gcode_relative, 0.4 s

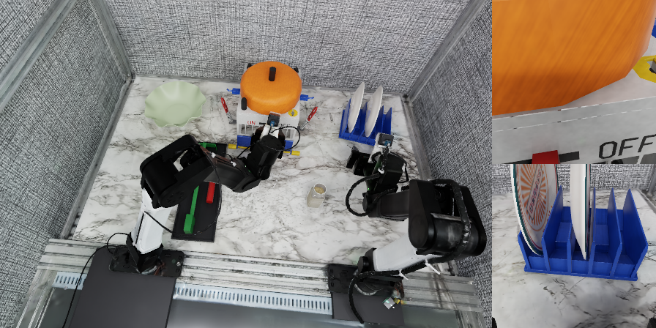R 381 -338 101, 94 -10 -34, -11 -99 -1, 95. L 416 -22 135, 96 -16 -21, -17 -98 -4, 44. Camera -161 22 871, 51 3 -86, 9 -100 1

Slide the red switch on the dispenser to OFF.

T2 G91 G1 X0.0 Y-0.2 Z0.2 A-0.2 B0.0 C0.0 S44.3
